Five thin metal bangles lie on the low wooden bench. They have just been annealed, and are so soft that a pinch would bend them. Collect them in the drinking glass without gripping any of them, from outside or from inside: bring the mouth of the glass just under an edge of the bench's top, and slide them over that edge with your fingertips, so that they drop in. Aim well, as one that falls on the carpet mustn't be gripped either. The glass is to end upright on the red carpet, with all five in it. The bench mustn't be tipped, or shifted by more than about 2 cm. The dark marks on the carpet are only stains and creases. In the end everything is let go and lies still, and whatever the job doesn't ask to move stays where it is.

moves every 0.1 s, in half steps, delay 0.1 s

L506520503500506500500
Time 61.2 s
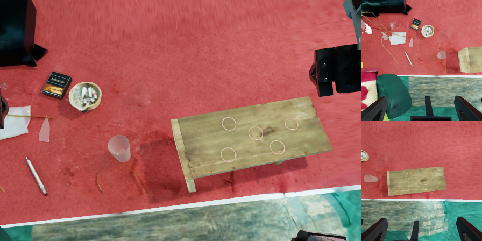C566 R567625328494587548599500513092 L421627315495590543600501509092

L511540508500512500500
L516560512500520500500
L524560517508526503500
L527550522514528504500
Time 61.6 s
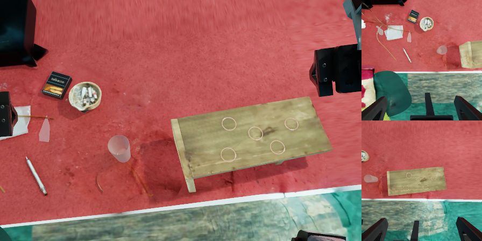C566 R567625328494587548599500513092 L421636315497593537600500507092

L529548526516530502500
L526548532516532502500
L526556532516534502500
L523532527516526502500
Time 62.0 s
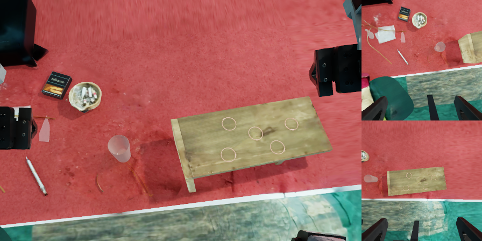C566 R567625328494587548599500513092 L425649316502593537600499495092

L523532527516526502500
L524536532516528502500
L528556528512532502500
L523538523512526500500
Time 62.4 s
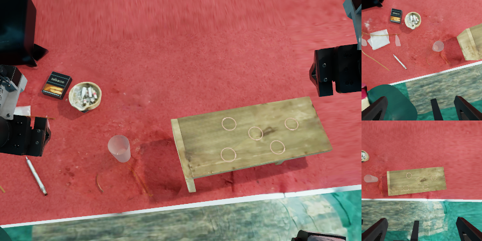C566 R567625328494587548599500513092 L428661318507593537598500482092

L523540527512526500500
L524550532510528499500
L530572530506532499500
L525552526506526499500
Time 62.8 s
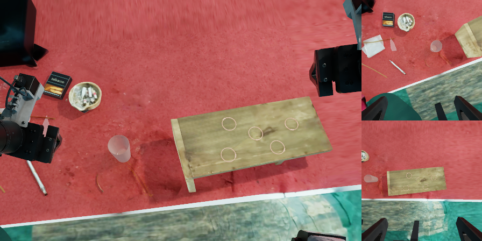C566 R567625328494587548599500513092 L431670320511592537596500471092

L525550528508526499500
L526550532510528499500
L530572530508532499500
L525554524506526497500
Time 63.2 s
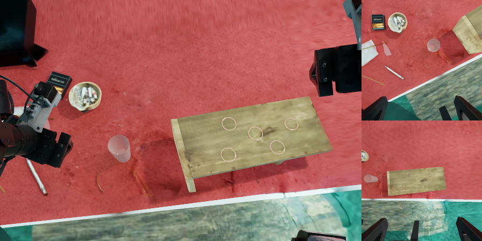C566 R567625328494587548599500513092 L434681322515592535592500461092

L525552526508526497500
L526552532510528497500
L532572529506532497500
L528554520505526497500
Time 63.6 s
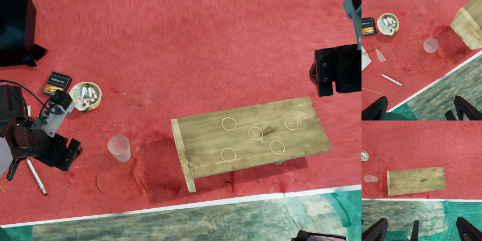C566 R567625328494587548599500513092 L437690324519592534588500452092

L527552524506526497500
L528554528510526497500
L533574527506530497500
L528556516505524497500
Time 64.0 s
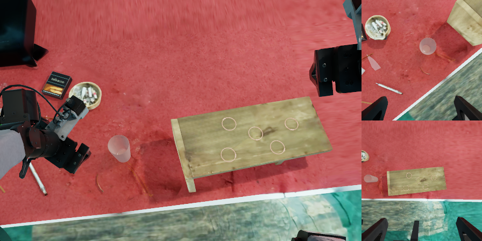C566 R567625328494587548599500513092 L440702326523592531581499441092

L527552524506520497500
L528554530508520497500
L534572529506520497500
L536580529505516497500
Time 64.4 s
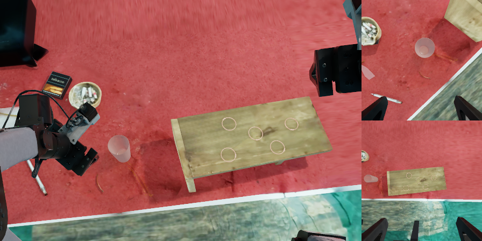C566 R567625328494587548599500513092 L443713328525592528576499435092

L535574537506512497500
L535566543509508495500
L530556546511506495500
L525544552513502496500
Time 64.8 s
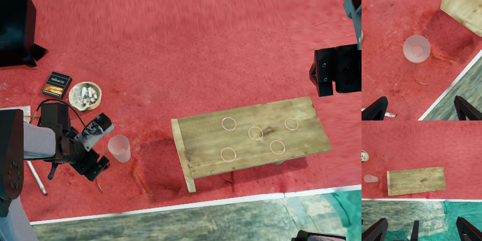C566 R567625328494587548599500513092 L448728328527593524571497430092

L523534552510500497500
L520528545508498497500
L517522539506498497500
L510516528
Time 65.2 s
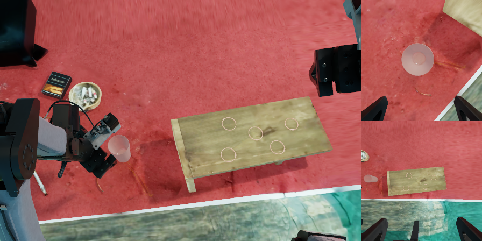C566 R567625328494587548599500513092 L451734332528592527570499429092

L509514523
L509514521
L511516522
L511518520
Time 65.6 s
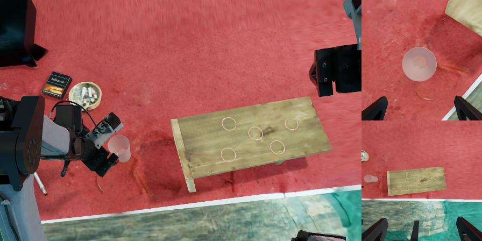C566 R567625328494587548599500513092 L452737334528592528571500429092

L511518520
L510516517
L506510517
L504506515
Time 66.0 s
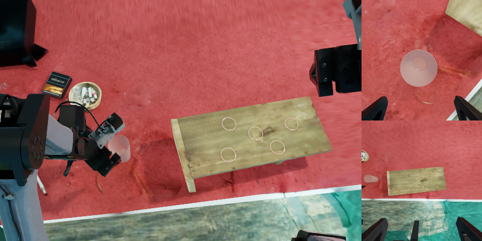C566 R567625328494587548599500513092 L453739335529592528571499429092

L504504515
L504504513
L503504510
L503504510
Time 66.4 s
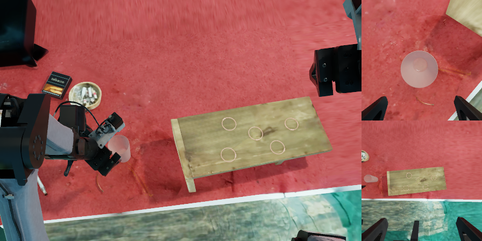C566 R567625328494587548599500513092 L453739335529591528571500429092

L503504510
L503504510
L503504510
L503504510
L503504508
L504504503
hold
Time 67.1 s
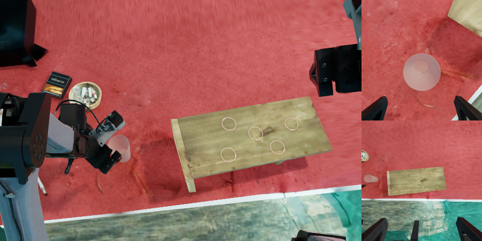C566 R567625328494587548599500513092 L453739337529591529571500430092

hold
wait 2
L505516505
L511530512
L514546516
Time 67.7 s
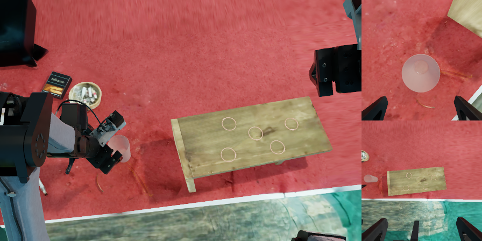C566 R567625328494587548599500513092 L454741337529591528571499430092

L515550520
L509534519
L509526521
L507520521
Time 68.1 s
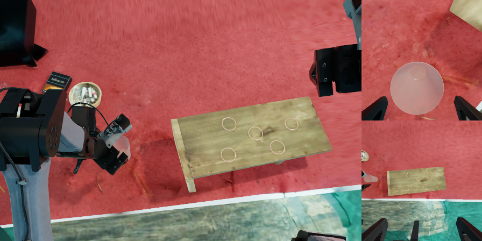C566 R567625328494587548599500513092 L456749338529592526571498429092

L507522521
L508522515
L505514511
L503512508
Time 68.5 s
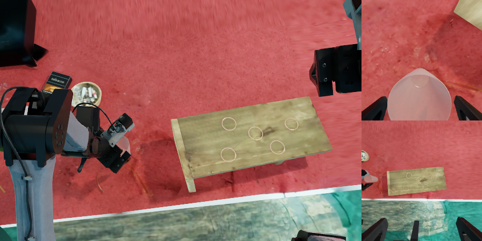C566 R567625328494587548599500513092 L457753341529592527571499429092

L503512510
L503514510
L505516509
L505512509
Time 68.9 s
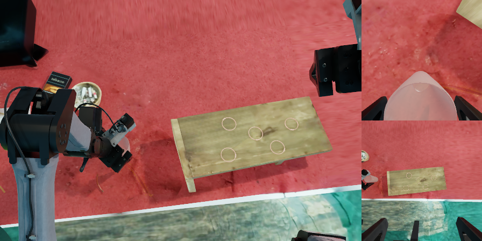C566 R567625328494587548599500513092 L458754342529592528571499430092

L503506506
L499502506
L499500504
L497500504
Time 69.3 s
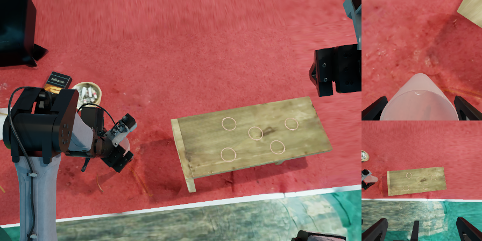C566 R567625328494587548599500513092 L459756342529592528571499430092

L497500504
hold
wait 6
L500500500500500500495
L500500500500500500495
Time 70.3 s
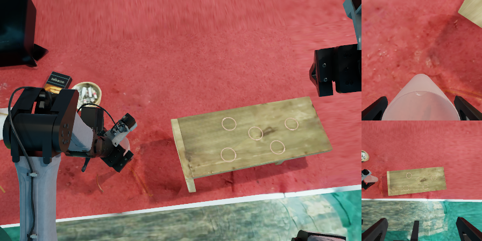C566 R567625328494587548599500513092 L459756342529591528571500430092

L500500500500500500492
L500500500500500500492
L500500500500500500492
L500500500500500500492
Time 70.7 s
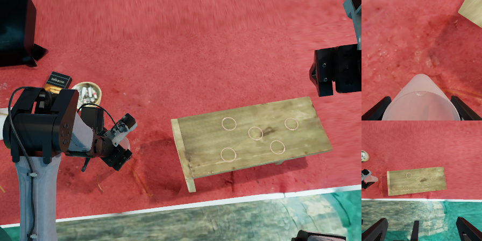C566 R567625328494587548599500513092 L459756343529591529571500430081

L500500500500500500492
L500500500500500500492
L500500500500500500492
L500500500500500500492
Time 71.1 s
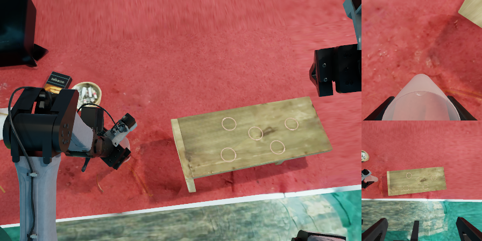C566 R567625328494587548599500513092 L459756343529591529571500430069

L500500500500500500492
L500500500500500500492
L500500500500500500492
L500500500500500500495
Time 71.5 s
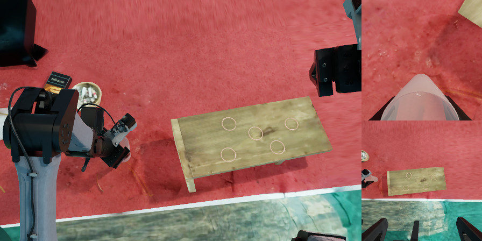C566 R567625328494587548599500513092 L459756343529591529571500430062

L500500500500500500495
L509484495500504500506
L517468492500508500500
L532444484500514500500
L546418476500518500500
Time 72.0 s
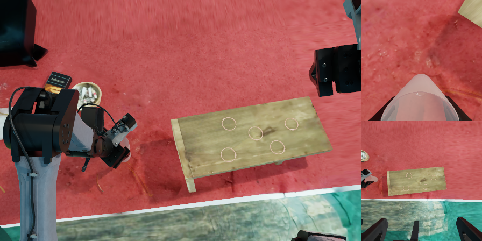C566 R567625328494587548599500513092 L459756342529592528571500429062

L558410476500530498500
L560412486504540499500
L556440487505548497500
L554466475501552496500
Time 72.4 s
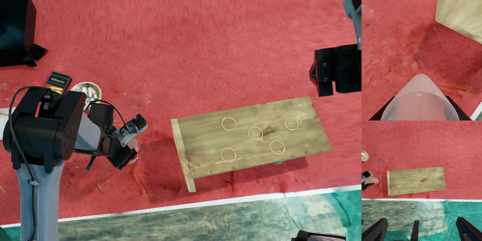C566 R567625328494587548599500513092 L466748339530592524561501421062

L554482471499554496500
L557488480501556494500
L569498485501556492500
L571510481499552492500
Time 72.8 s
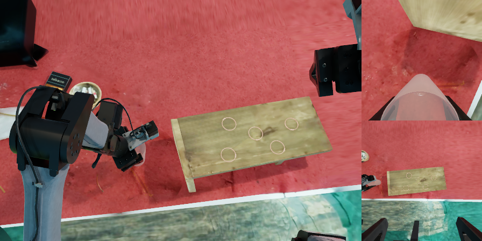C566 R567625328494587548599500513092 L472747335533593518544501410062

L556516473495540493500
L548514474493528493500
L541510481493518493500
L540506489495512493500
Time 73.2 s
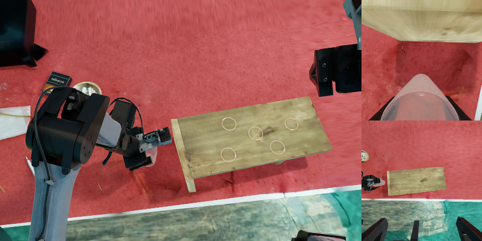C566 R567625328494587548599500513092 L480751335537592512526502403062

L540502491495510493500
L532498490495508493500
L527498492495506493500
L523498493495504493500
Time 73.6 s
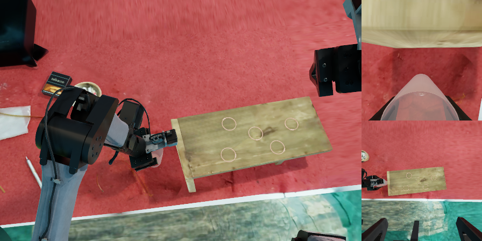C566 R567625328494587548599500513092 L484752335537592511522503403062

L525500493493502493500
L529500492493502493500
L529500492495502493500
L523496491495502493500
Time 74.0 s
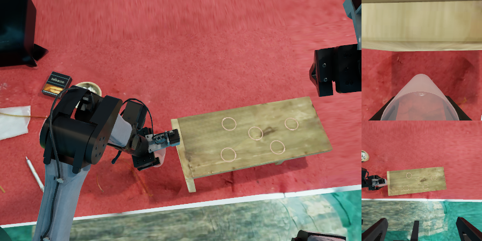C566 R567625328494587548599500513092 L486754335538592511522502402062

L517494492495502495500
L513492496495502493500
L513492496497502494500
L511492493495502495500
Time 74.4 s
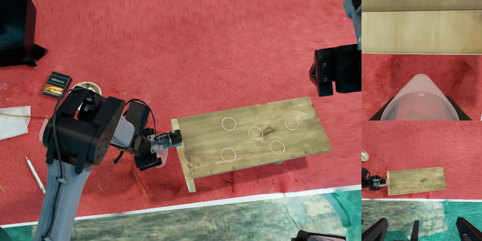C566 R567625328494587548599500513092 L488754335538592510521502402062

L511492491495502495500
L511492491495502495500
L510494489495502495500
L512494489495502495500
L511494491495502495500
L511494491495502495500
L512494489495502495500
L511492491495502495500
L511492491495502495500
L517494492495502495500
L527494494495502493500
L533496494495502493500
L535498495495502493500
L535500497495502493500
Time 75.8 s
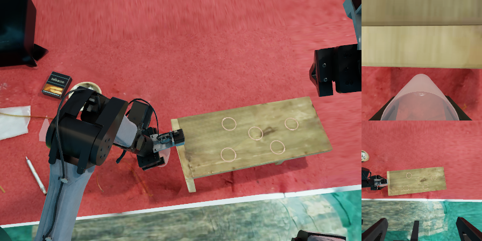C566 R567625328494587548599500513092 L489754336538592510521502402062

L533500498495500495500
L525504497495500495500
L519506495495500495500
L511504493495500495500
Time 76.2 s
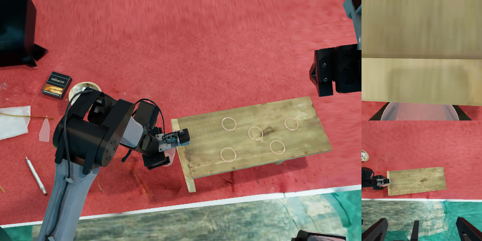C566 R567625328494587548599500513092 L493756336539591510521502402062

L509500493495502495500
L507500491494502497500
L507500491494502497500
L506500489494502497527
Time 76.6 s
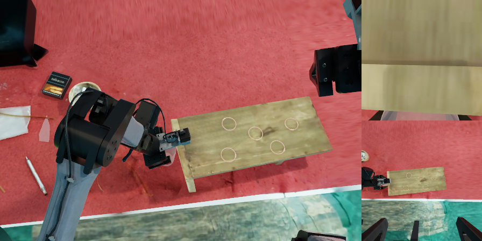C566 R567625328494587548599500513092 L494756337539591510522502402062

L506500489494502497527
L506500487494502497516
L506502487494502497500
L506500487494502497500
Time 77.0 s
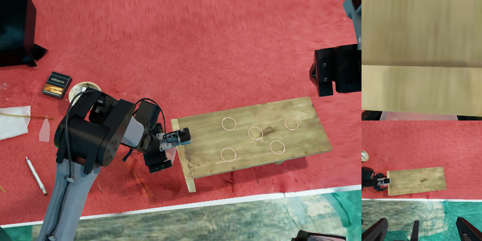C566 R567625328494587548599500513092 L494756337539591511522502402088

L506500487494502497500
R494520501500500500495 L498482486494502497500
R486540502502498498495 L492464483494502497500
R477564503504498499487 L484444482494502497500
R471564508510496497490 L483424479494502497500
R476556515515498494495 L483408494
